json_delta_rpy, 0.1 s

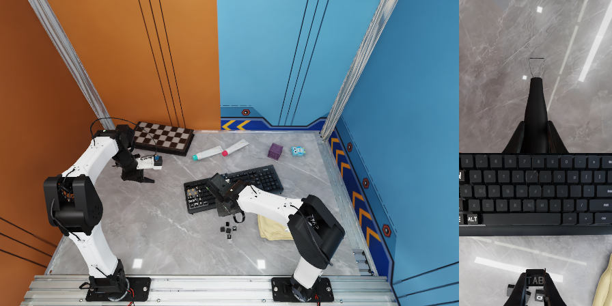R 272 -59 73, 36 6 -93, 24 -97 3, 19. L 370 294 125, 3 -12 -99, -97 -24 0, 23. Camera -124 -59 885, 64 0 -77, 0 -100 0

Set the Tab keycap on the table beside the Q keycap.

{"right": {"position": {"x": -3.0, "y": -6.6, "z": -3.0}, "grip": 0.17}, "left": {"grip": 0.00}}
